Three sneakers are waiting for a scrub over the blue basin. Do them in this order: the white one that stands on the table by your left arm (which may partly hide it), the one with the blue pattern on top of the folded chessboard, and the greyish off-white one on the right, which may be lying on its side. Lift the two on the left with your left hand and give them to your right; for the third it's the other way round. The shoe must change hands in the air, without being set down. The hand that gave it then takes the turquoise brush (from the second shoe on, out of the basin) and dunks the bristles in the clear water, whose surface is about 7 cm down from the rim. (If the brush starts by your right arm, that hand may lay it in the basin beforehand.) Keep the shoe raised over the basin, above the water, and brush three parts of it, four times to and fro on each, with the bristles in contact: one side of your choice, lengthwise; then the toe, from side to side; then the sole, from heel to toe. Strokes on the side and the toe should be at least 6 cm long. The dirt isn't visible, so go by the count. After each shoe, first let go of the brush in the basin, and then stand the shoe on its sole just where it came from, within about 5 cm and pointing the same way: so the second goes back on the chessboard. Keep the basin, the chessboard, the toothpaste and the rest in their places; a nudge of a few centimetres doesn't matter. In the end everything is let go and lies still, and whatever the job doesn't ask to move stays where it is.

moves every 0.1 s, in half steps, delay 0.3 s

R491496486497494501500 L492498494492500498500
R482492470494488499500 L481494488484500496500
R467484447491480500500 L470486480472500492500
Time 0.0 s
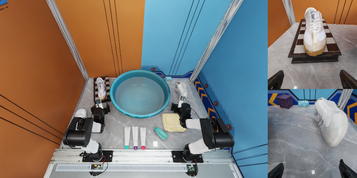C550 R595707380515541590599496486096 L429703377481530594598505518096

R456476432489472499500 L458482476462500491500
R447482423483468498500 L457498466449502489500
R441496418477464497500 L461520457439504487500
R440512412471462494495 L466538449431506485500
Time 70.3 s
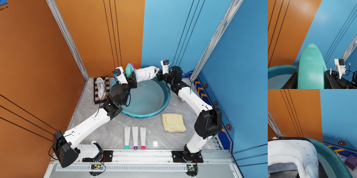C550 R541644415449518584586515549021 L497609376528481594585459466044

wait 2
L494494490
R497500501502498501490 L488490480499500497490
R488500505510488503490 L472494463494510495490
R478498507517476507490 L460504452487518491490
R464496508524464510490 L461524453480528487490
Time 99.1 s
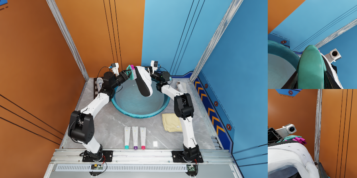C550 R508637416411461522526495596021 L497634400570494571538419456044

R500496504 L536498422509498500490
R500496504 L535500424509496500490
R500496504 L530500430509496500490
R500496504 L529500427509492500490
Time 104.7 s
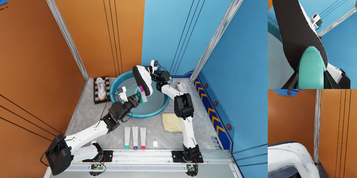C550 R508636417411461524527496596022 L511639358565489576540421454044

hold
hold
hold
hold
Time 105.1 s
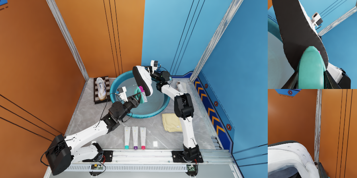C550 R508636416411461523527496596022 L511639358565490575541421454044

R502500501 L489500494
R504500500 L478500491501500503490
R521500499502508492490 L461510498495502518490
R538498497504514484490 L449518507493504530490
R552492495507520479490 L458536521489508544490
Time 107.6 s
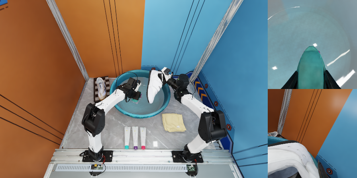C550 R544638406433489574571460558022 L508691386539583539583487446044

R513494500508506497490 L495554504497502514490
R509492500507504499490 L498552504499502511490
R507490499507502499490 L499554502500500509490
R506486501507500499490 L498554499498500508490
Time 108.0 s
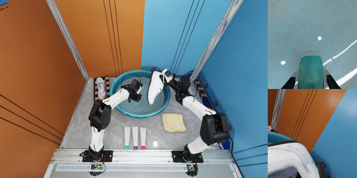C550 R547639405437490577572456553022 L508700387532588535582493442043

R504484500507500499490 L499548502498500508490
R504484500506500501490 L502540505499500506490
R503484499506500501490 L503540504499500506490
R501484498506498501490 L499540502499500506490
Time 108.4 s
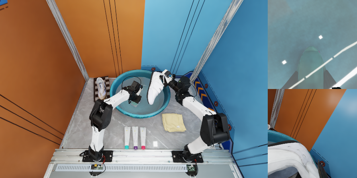C550 R548640405438491578572455553022 L507705387531589534581494442043

R500484500506498501490 L498540499499500506490
R498486499 L498538499499500506490
R496488498 L500532500499498506490
R496490498 L499528502499498506490
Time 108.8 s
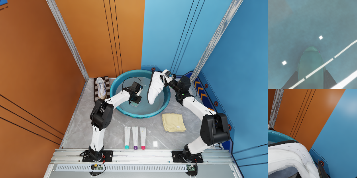C550 R548640405438490578573455552022 L507707388531589535581494442043

R498492499 L500526500499498506538
R497494501 L498526499496498507538
R497494501 L497528496496498507533
R499494502 L497528496495498509500
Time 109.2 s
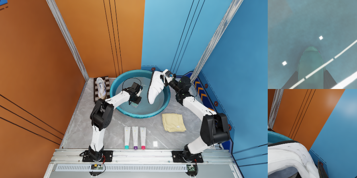C550 R548639405438489578573454551022 L508708388531588535581494442047

R499496502 L497526496496498507500
L497518496
L496506498
hold
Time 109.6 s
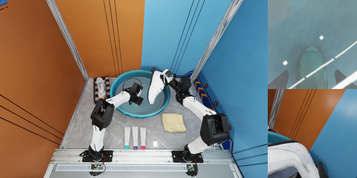C550 R548638405438488578573454551022 L508710388529589535581496442080

hold
hold
hold
L498470499
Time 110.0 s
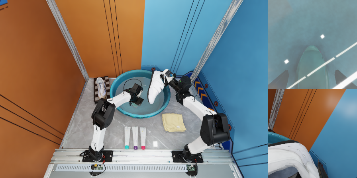C550 R548638405438488577573454551022 L507711388528589535581497442080

L499440497
R498502504497502501490 L496410498500498496500
R495500504496502503490 L497386501503494490500
R494498508494502503490 L493378496505492487500
R496502507493504505490 L496392491505494487500
R489504517486508511490 L488396492508486475494
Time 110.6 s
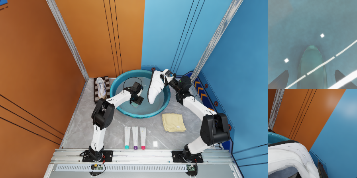C550 R548637405438488577573454551022 L508705388527590534582496443080

R484506523477510513490 L484404492507478465494
R477504531474512516490 L477412493510472455493
R479508536470514518490 L479416498512468450500
R482526543466516518490 L486422502515468445495
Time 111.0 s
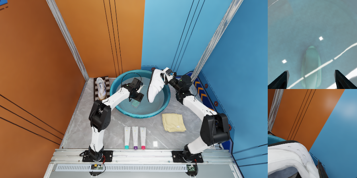C550 R547634406439486578575456550022 L507694387531587537585492447075

R484540544463518519490 L493424505518468444500
R484544544461520518490 L495422509519468442500
R483540541463520519490 L494418511521468441500
R485534537466520518490 L493412510523466442495
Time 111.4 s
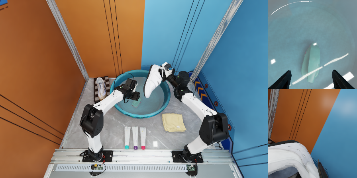C550 R543628409444486582580466549022 L502687384540580546590477462069

R486532536469520520490 L491412509523466442495
R485534533470522518490 L490408506523466442494
R483538532470522518490 L486410506525464443500
R483540529472522519490 L483410502525464443495
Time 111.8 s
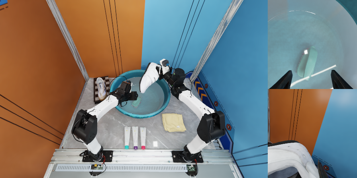C550 R540627412451491587586479546022 L500682383547567557588459476065

R482540527475524518490 L479408501526462446500
R481542524477526518490 L479404498526460446495
R480542521480526517490 L477402493528458447500
R478542516482528518490 L473404486527458448495
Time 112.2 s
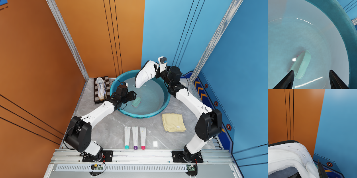C550 R537628415459495591591490540021 L498676382550553569580441488059

R479542514485530517490 L470406480527458448500
R478544507487534516490 L464408474528456451494
R476544503489534517490 L458412469528454451500
R476548494492536516490 L453414464528454454494
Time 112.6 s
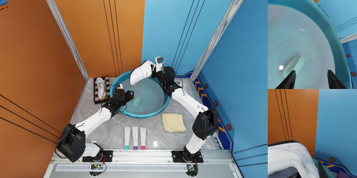C550 R532631415469498595595500531021 L494668379544537582567426498054

R476548490494538515490 L445414463528452454500
R474548480499540515490 L439416462529450457494
R474552473502542514490 L435418460528448458495
R470558462504542513490 L433422461526446462493
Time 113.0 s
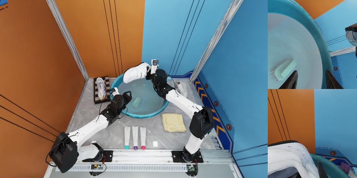C550 R526636413483502598598506517021 L490659373532522592552415502047

R471570456505544512490 L429426463526446464495
R486562470503534508490 L440446476519458472500
R491560470503532506490 L446456483516462477500
R495554470503530506490 L452464489515466481500
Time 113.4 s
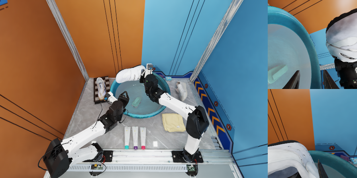C550 R519640406498499600599510502021 L483649367514507599537407501039

R494550468505528507490 L459464488515470481500
R495546475503522506490 L469470491513478484500
R491548475501516503490 L474476493511482488492
R493548478499514502490 L479480496508484488492
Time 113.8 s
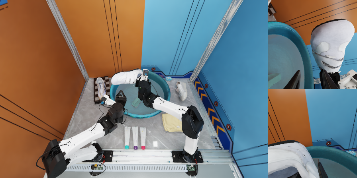C550 R516644402511497599599513490021 L477645366497500600529404501039

R495548479500514500490 L483482498507486490500
R491550482500512500490 L486484497506488492500
R489552483498510499490 L488480498506490492500
R490552484497508496490 L488478496509490491500
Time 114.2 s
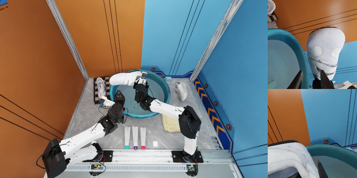C550 R514646398517495598597516484021 L474643365488498599525403501031

R490550484497508496490 L490476497509492491500
R490550484497508494490 L490476497509492491500
R492548489497506494490 L492478498505494494500
R493546492495504493490 L496480498505496496500
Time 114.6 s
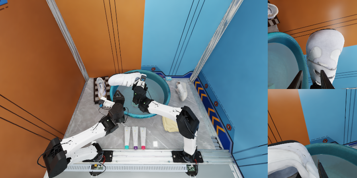C550 R513647395520494598597518481021 L472642366483496599523403500031

R496544495495502493490 L498482499
R496542498495502493490 L499480497505500496500
R495542497495502493490 L499478497505500496500
R495542497495500493490 L499480497505502496500
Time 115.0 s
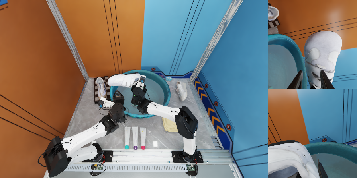C550 R513648394522494597596518479021 L471642366480496598522403500031

R494538499495500493490 L499484497
R494528499497500494490 L499490497
R496510500 L501492498
L500494500
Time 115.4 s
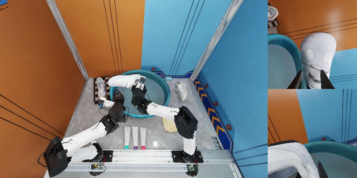C550 R513652394523495597596516478021 L471641365480495598521402499031

R503492499
R503492499
R503494499
R503496499
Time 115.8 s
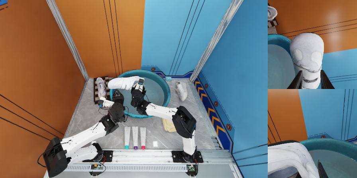C550 R512654394522495597597514478021 L471640365480494598520402498031

R503496499
R503496499
hold
hold
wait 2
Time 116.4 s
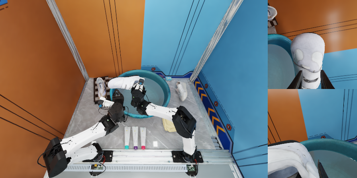C550 R512654394523495597597515478021 L471639365481494598520402498031

R500496500
R500496500
R500496500 L497502510
R500496500 L496504521
R500496500 L495506536502502501500
R500496500 L492510550504504502500
R500496500 L496512556504506502500
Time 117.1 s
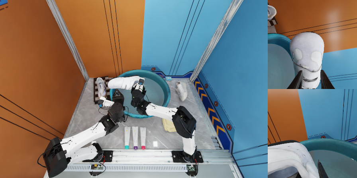C550 R512654394523495597597514478021 L471639366482494598520402498031

R500496500 L497508557504508500500
R500496500502494501490 L502504539504508500500
R500496500502488501490 L506498523505506498500
R500496500504480500490 L507496508
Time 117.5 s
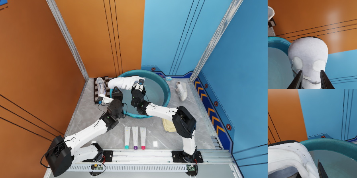C550 R512654394523495597597514478021 L469641373482493598521402497031

R498490499506472501490 L503498506
R492486498509466500490 L500496504
R487484500509462500490 L498498504
R486484502509462500490 L495498504
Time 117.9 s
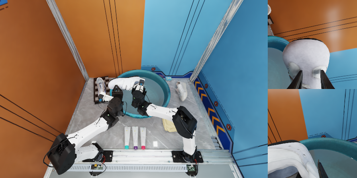C550 R513656394518495598597514482021 L470641376485493599522402496031

R484484501509460500490 L495500502
R481482497511462501490 L493500501
R480482494511462501490 L491500500
R479482493509468500490 L491500500
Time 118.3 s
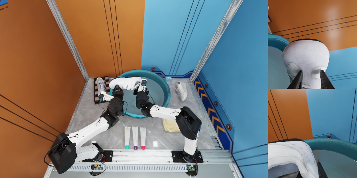C550 R513656394505493600599514496020 L471641376486491599521402494031

R477484493506474501490 L491502500
R473484491506478501490 L497504487498492499505
R474486489504480500490 L504506475500490500505
R477486488504482500490 L521512459500490500514
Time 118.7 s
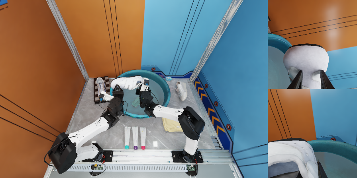C550 R515655396498491600599514503020 L471640376487491599520402494031

R480484490504484500490 L537518450499492502511
R487486491504490502490 L553528455496500503540
R494486495504496505490 L555536468493504505540
R501488498 L550540478492506507526
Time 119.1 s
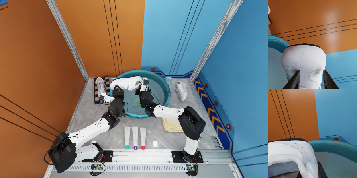C550 R512655395491491599599513510020 L472639372481489597518402492046

R506492501 L548538482492508507506
R508496502 L544534485494508508500
R508498502 L540530487494508508500
R508498502 L537528490494510508500
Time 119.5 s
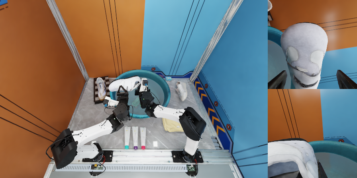C550 R510654394487489599598514514020 L479641368480490597517402493087

R506500501 L532526490494510508500
R506502501 L533524492494512508509
R504502502 L537526494494512508509
R504502502 L540526496493514510505
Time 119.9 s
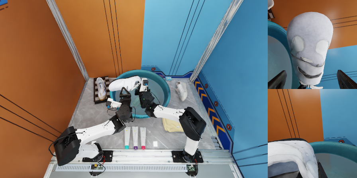C550 R510653394487488599598514514020 L482643366481490598517402493087

L536524496494512508500
L530518495495512506500
L525516495496510507500
L525514495497510505500
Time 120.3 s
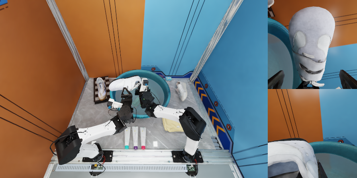C550 R511653394488488599598515513020 L484645366482491598518402494095

L525514495495510506500
L525516495495510506500
L520516497494510508500
L513512500497508505500
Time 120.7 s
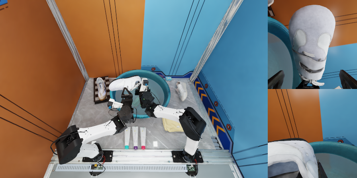C550 R511653394489488599598515513020 L484644366483490598518402494095

L511508501498506504500
L507506499
L504506500
L502506501
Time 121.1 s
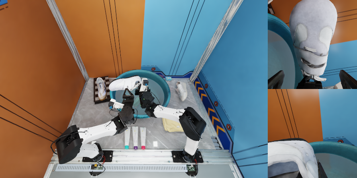C550 R511653394489488599598515513020 L486646366486492599520402495095

L500504500
L498504499
L498504499
hold
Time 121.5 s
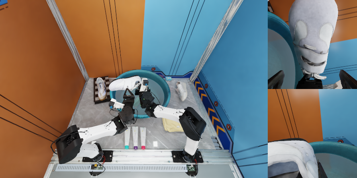C550 R511653394489488599598515513020 L487646366487492599520402495095

hold
hold
hold
L497496514
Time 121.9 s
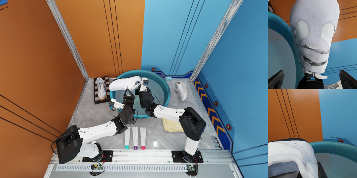C550 R511653394489488599598515513020 L487647366487492599521402495095

L495492531501496498500
L493490548
L492482559
L495476545505500496500
L499476538505502496500
L499478536
L496476538505500496500
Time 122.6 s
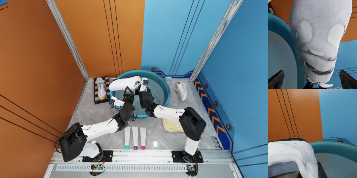C550 R511653394489488599598515513020 L486648373485493599522403497095

L498476530
L499478524
L498478521
L496478525
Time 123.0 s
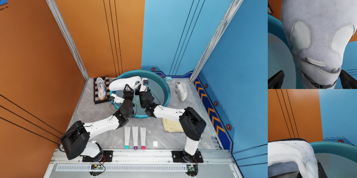C550 R511653394489488599598515513020 L486648377485493599522403496095

L495480527
L495482527
L496484521
L495484513
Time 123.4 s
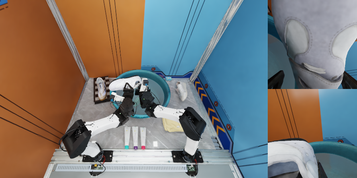C550 R511653394489488599598515513020 L486647380486492599522402496095

L495486509
L495486509
L496486507
L495486504
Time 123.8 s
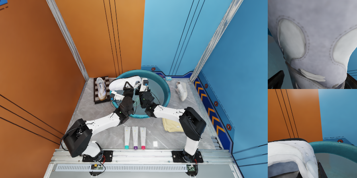C550 R511653394489489599598515513020 L486647381486492599521402495095

L496486503501498498460
L499490502501500498460
L497494501501500498460
L497494501501500498460
L497492501501500498460
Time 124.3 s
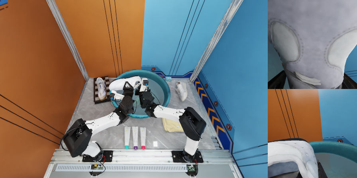C550 R511654394489489599598514513020 L486646382486492599521402495088

L497492501
L497494501
L498494499
L496494498
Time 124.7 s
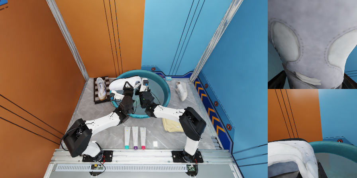C550 R511654394489489599598514512020 L486646382486492599521402495088

L496494498
L496494498
L496494498
L496494498
L496494498
L498494499
L498494499
L497494501
L498496499
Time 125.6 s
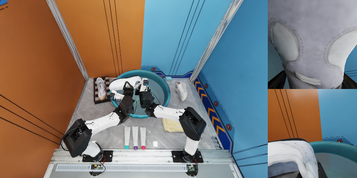C550 R511654394489489599598515512020 L486646382486493599521402496088

R498498499500500500527 L497496501
R498498499500500500527 L497496501
R500500500499500497523 L498496499
R499518502493500487500 L502492496
R499518502493502487500 L502492496
R499518502493502487500 L504492497
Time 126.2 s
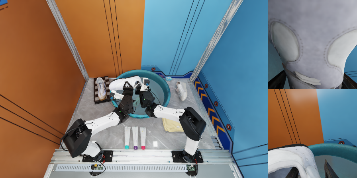C550 R511651394489485598597520514045 L485646382486493599521402496088

R507520477493502487500 L504492497
R516524452493502487500 L504492497
R525528425494502490500 L498490495
R531532415494502490500 L492488494500502500490
